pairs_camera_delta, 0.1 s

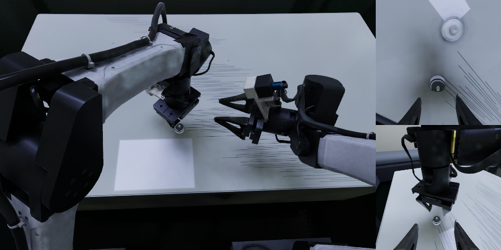R 78 -32 485, -94 -21 27, 32 -83 47, 45. L -27 -18 579, -2 46 89, 64 -68 37, 43. Camera 561, 3 -47 -88

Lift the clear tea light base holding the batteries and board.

R: position x=+3 y=+6 z=+1 rotation rx=-0.2 ry=-1.1 rz=-0.6 grip=+1 | L: position x=+0 y=+9 z=+3 rotation rx=-1.3 ry=-0.4 rz=+0.2 grip=-1
